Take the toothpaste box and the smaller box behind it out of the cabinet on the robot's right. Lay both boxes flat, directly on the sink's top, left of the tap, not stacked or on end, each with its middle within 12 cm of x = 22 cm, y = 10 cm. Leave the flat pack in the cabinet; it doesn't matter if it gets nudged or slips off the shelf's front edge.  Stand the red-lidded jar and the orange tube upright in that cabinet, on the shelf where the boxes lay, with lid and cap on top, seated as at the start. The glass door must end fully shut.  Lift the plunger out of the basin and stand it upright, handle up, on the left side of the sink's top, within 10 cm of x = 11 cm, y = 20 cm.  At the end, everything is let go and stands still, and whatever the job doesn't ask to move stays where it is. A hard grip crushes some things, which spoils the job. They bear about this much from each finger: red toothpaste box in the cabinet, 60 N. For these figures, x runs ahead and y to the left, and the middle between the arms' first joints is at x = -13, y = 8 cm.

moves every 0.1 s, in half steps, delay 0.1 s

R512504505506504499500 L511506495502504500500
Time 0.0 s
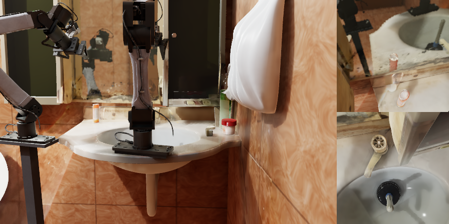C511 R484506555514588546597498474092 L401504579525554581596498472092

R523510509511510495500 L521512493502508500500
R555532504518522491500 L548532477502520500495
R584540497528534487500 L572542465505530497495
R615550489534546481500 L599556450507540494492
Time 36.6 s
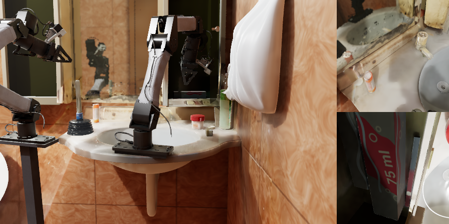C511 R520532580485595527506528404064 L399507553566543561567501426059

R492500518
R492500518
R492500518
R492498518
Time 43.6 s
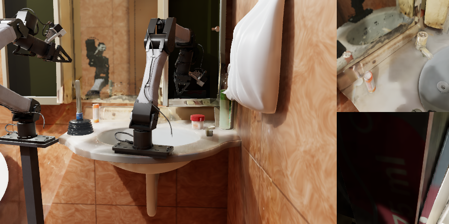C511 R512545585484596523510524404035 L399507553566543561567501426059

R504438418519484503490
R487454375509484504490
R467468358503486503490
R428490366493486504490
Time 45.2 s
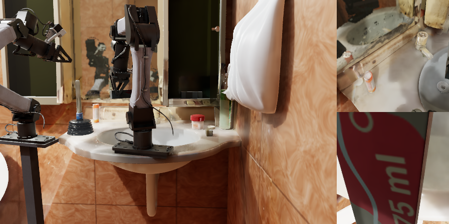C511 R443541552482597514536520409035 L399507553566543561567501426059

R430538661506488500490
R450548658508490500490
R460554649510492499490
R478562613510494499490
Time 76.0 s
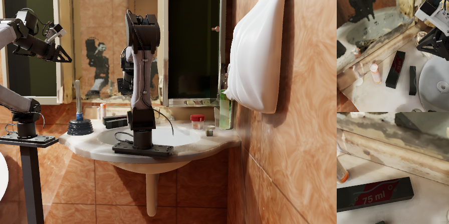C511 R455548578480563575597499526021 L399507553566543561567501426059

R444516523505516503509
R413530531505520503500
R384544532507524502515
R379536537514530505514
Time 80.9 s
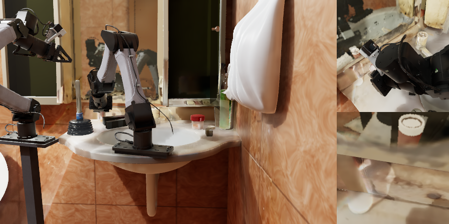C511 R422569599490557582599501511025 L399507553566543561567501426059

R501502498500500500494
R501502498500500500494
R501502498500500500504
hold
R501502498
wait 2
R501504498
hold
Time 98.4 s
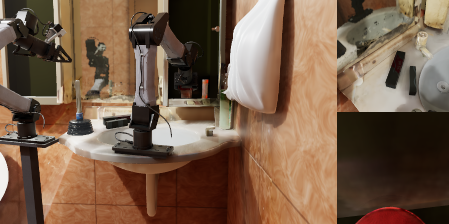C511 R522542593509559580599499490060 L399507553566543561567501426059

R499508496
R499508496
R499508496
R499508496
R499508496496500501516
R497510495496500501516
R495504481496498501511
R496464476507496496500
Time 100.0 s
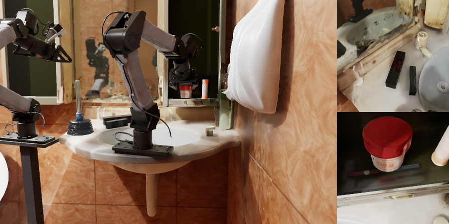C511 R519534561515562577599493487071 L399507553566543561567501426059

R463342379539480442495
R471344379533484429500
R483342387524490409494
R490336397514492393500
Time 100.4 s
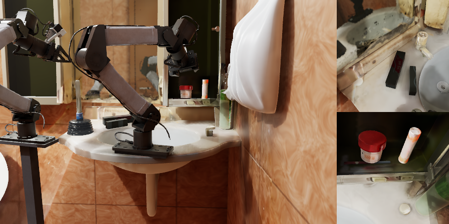C511 R520517540530547583594472481065 L399507553566543561567501426059

R501324415499488374494
R508320426485484363500
R525322452474468358493
R543332474464454359495
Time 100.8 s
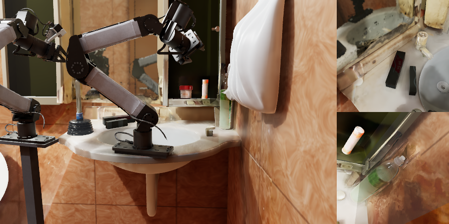C511 R529497520558528576564426478056 L399507553566543561567501426059

R546354503465442373495
R539366515474440383500
R507382521483450401500
R488390519489460418500
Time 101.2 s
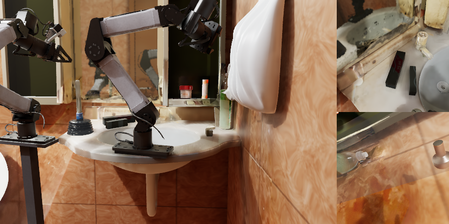C511 R544490519550521584541409499052 L399507553566543561567501426059

R467392517495470431500
R464402513498476443500
R464416511498480453500
R463420509500482459500
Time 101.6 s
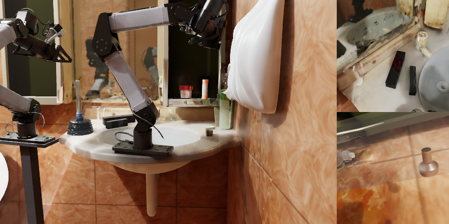C511 R547486520544516588525403506052 L399507553566543561567501426059

R463420509500484461500
R459424509501486465500
R459426509501488465500
R459426509502488467500
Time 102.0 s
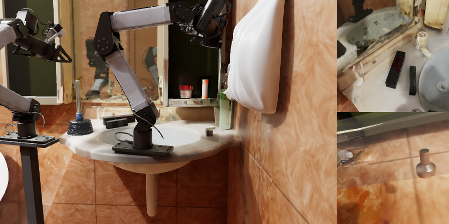C511 R547486520543516589522403507052 L399507553566543561567501426059

R459426509502488467500
R461434508502488468500
R467452507502490477500
R482476503501494487500
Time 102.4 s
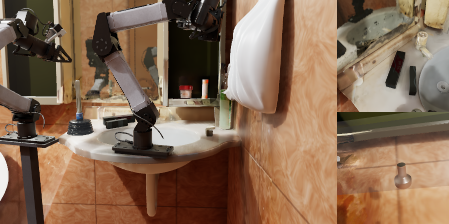C511 R543478521541511591511401507052 L399507553566543561567501426059

R496492499
R505502497
R507506496
R508508498
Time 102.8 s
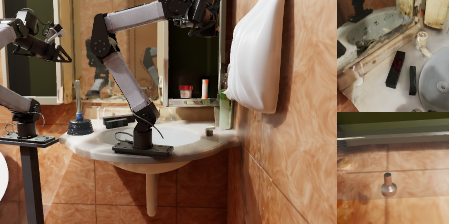C511 R541475521539508592505400507052 L399507553566543561567501426059

R506508499
R506508499
R506506499
R504506499
R502504500
hold
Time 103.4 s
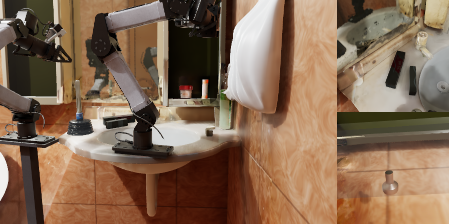C511 R542476521539508592506400507052 L399507553566543561567501426059

hold
R493514496500512508500
R486526493497520513500
R452550498502532531500
R424574503508538547500
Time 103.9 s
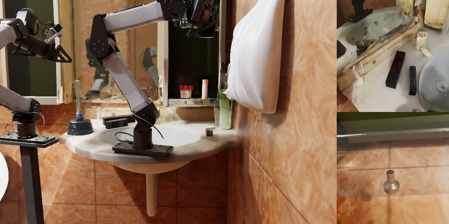C511 R540477520543510590507401507052 L399507553566543561567501426059

R411594525525528580506
R416598544540516605506
R442602556542510623507
R469604557536510633500
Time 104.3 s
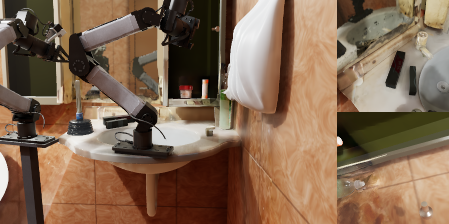C511 R523486527544514588537407497057 L399507553566543561567501426059

R484602566523516628505
R491600570511520623500
R505608592494522611507
R519614605482526598505
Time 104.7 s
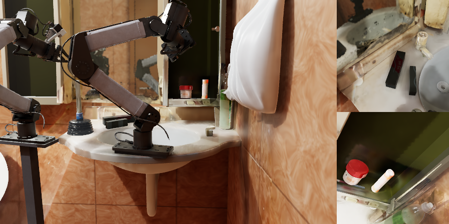C511 R514501541524531592587452493065 L399507553566543561567501426059

R536614623475524572507
R548598630479524547505
R553574625489522530507
R546550622497520521500
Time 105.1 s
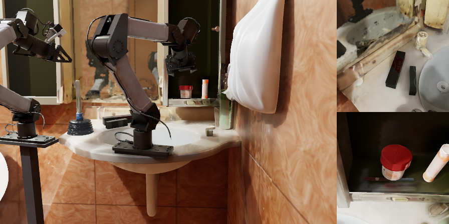C511 R516527561508560580599490497073 L399507553566543561567501426059

R535508596509516512500
R527488580514514507500
R520480555515510500500
R515478544514508498500
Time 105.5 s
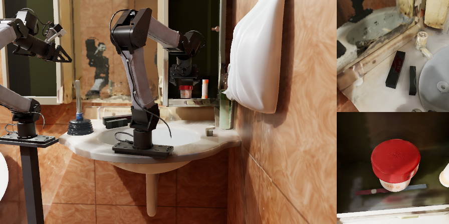C511 R519533571506563577600500492075 L399507553566543561567501426059

R513476534513506495500
R514476529513504495500
R513474526513504493500
R512476524513504493500
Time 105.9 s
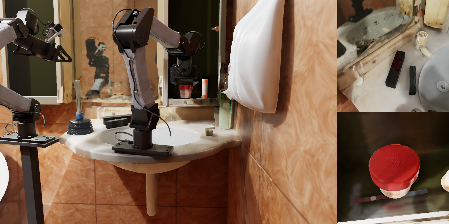C511 R519534573506563577600502491075 L399507553566543561567501426059

R512476522513504493500
R510476522513502493500
R509480518511502493500
R508484514507502494500
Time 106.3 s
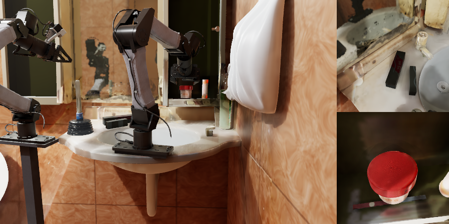C511 R520532574507561579600501490075 L399507553566543561567501426059

R506490509
R503494505
hold
hold
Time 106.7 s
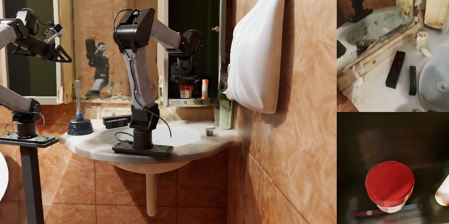C511 R520531576509558581599499490075 L399507553566543561567501426059

hold
hold
R502508510
R505514521500502498500
R508524539
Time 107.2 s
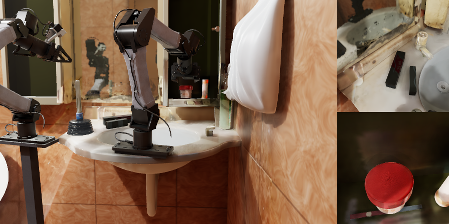C511 R521532577509559581599499490075 L399507553566543561567501426059

R507530552498502499500
R509532558
R511532559498502499500
R510528553
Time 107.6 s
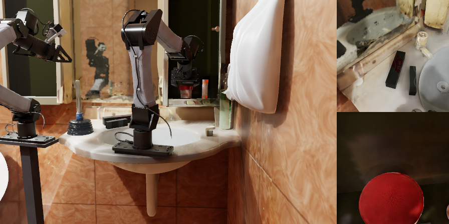C511 R521538585508561579600499490075 L399507553566543561567501426059

R511526549500502498500
R507518533
R506512523500502498500
R505504511
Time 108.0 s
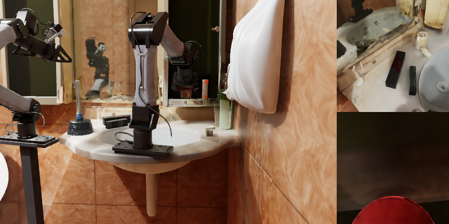C511 R521543592508562578600499490075 L399507553566543561567501426059

R504500509
R503502503
R502504501
R502504501
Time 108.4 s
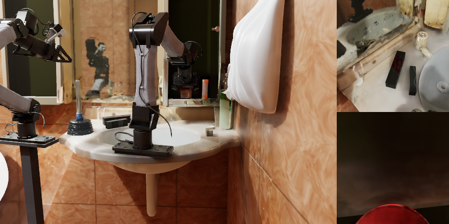C511 R521543593509562578599498490075 L399507553566543561567501426059

R502504501
R502504500498500500474
R500502500500500500474
R500500500500500500486
R500500500500500500489
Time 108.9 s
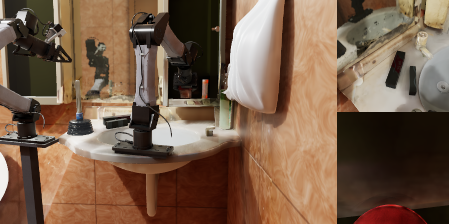C511 R522543593509562578599498490061 L399507553566543561567501426059

R500500500500500500489
R500500500500500500489
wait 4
R500490498
R500480498502500501490
R500474502510498499490
R501470504518498499490
R501470504524500498490
R497470505531498498490
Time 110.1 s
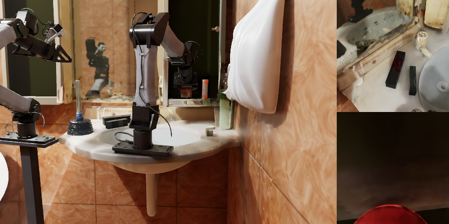C511 R522542594510561579599498489061 L399507553566543561567501426059

R494472500533496500490
R494462500535496499490
R494460500537494499490
R494456500537494499490
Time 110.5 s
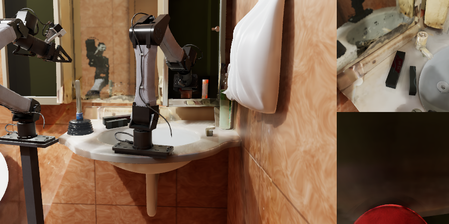C511 R522543595511553584599499488061 L399507553566543561567501426059

R494456500537494499490
R492456500537494499490
R491458498536494497490
R491460498536494497490
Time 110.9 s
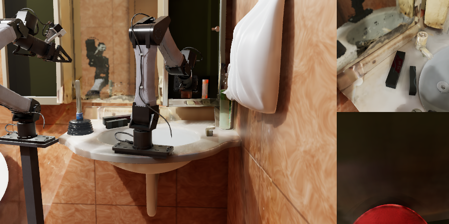C511 R522542595511543590599501487061 L399507553566543561567501426059

R491472496528494497490
R493482496520494499490
R493484498514494498490
R491484498512492499490
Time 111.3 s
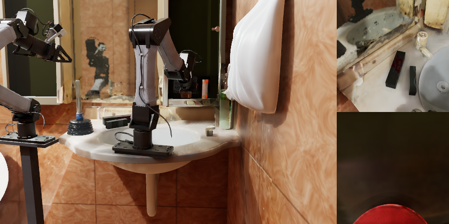C511 R522542595512536593599501487061 L399507553566543561567501426059

R493488498512492499490
R493490498512492499490
R493494498512492499490
R493500498510494498490
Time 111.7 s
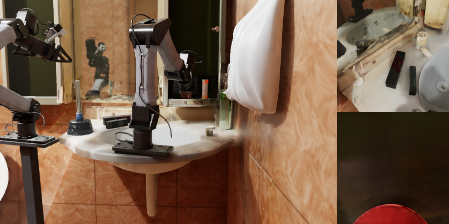C511 R522542595511534593599502487061 L399507553566543561567501426059

R493502498508494498490
R493504498508494500490
R493504498506494500490
R493504498506494500490
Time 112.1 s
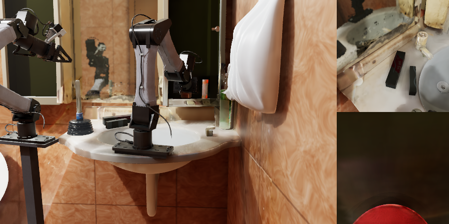C511 R522542595511533594599501487061 L399507553566543561567501426059

R493504498504494499490
R493506498504494499490
R493504498504494499490
R493504498504494499490
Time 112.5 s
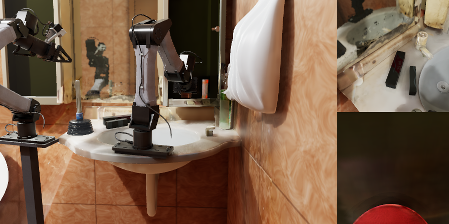C511 R522542595511532594599501488061 L399507553566543561567501426059

R493504498
R493506498
R493506498
R495506497
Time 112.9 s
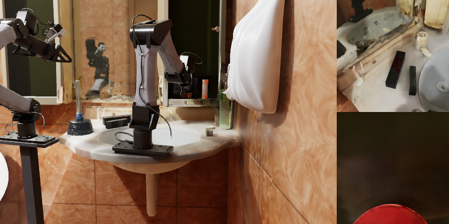C511 R522541595510530595599501489061 L399507553566543561567501426059

R498506499
R498506499
R498506499
R498506499
R498506499
R500506498
R500506498
R498506499
R498508490495500503490
R497512480491500504490
R495512474488500503490
R493512467486500503490
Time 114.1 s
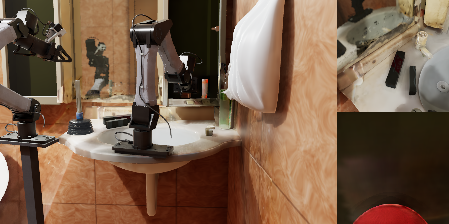C511 R522541594509530595600501491061 L399507553566543561567501426059

R496508462486502503490
R502506458486504503490
R506506466488506503490
R506506474490506502490
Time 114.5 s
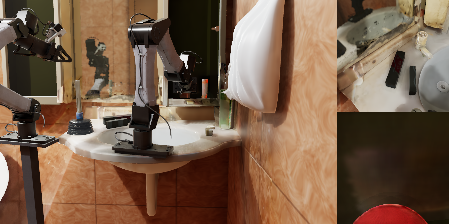C511 R521541591507532594600501493061 L399507553566543561567501426059

R505512480484506502490
R504518483478508504490
R505518486474508503490
R506518492470508504490
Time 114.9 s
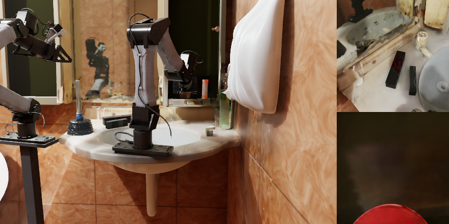C511 R521541591506535594600501493061 L399507553566543561567501426059

R509518494468510502490
R508516498469510500490
R508514500471510499490
R509512502475510498490
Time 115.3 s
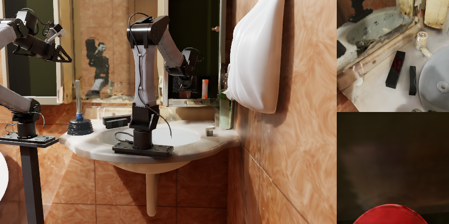C511 R520542592505543590600502493061 L399507553566543561567501426059

R511512503479510497490
R513512503481508497490
R513512501484508496490
R512510499486508495490
